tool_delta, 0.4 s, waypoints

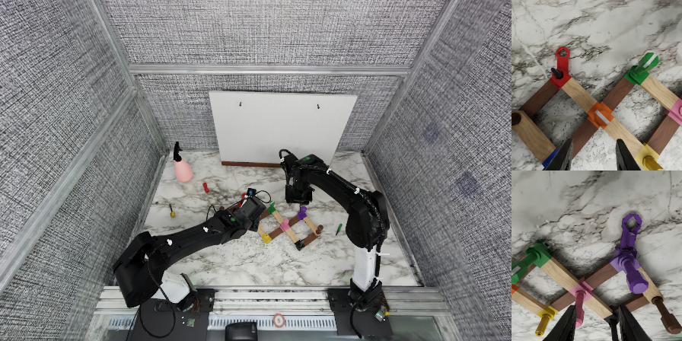R 166 769 453, 0 100 0, 99 0 -11, 40. L -23 772 400, 15 78 60, 97 1 -25, 39. Camera 886, 0 77 64, 100 0 0

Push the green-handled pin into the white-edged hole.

R499544500500502447501 L498509543501505499501
